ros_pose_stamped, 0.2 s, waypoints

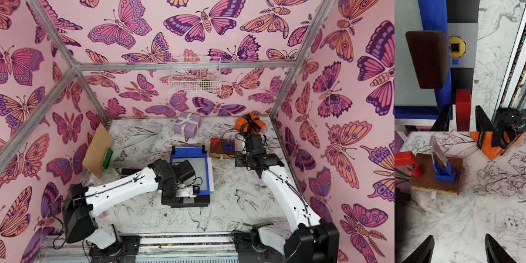R 316 -267 177, 57 0 -82, 0 -100 0, 60. L 156 58 129, 1 0 -100, -100 -2 -1, 30. Camera -93 -46 888, 63 -1 -78, -2 -100 -1
right_pose: {position: {x: 0.3160, y: -0.2668, z: 0.1775}, orientation: {x: 0.955, y: 0.002, z: 0.296, w: 0.001}}
right_gripper: {position: 0.0600}
left_pose: {position: {x: 0.1557, y: 0.0576, z: 0.1291}, orientation: {x: -0.713, y: 0.701, z: -0.005, w: 0.003}}
left_gripper: {position: 0.0302}

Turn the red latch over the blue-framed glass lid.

right_pose: {position: {x: 0.3159, y: -0.2668, z: 0.1777}, orientation: {x: 0.955, y: 0.002, z: 0.296, w: 0.001}}
right_gripper: {position: 0.0599}
left_gripper: {position: 0.0057}
